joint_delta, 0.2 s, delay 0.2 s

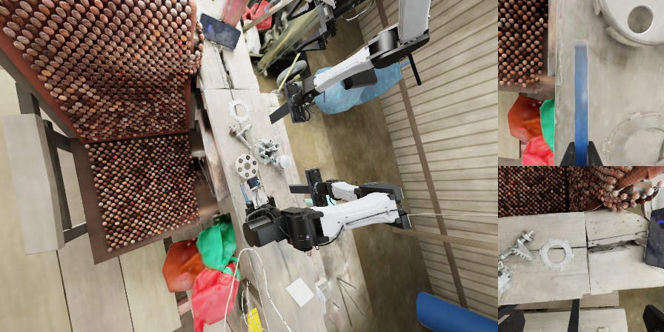R joints -13 76 98 -84 -6 -11, 274 -276 307, 49 0 -87, -1 -100 -1, 95. L joints -2 124 102 -67 12 80, 418 180 62, 1 -20 -98, -99 -12 1, 10. Camera 653 65 589, -45 -4 -89, -87 23 43

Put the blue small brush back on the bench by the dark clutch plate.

L521539458579503545490
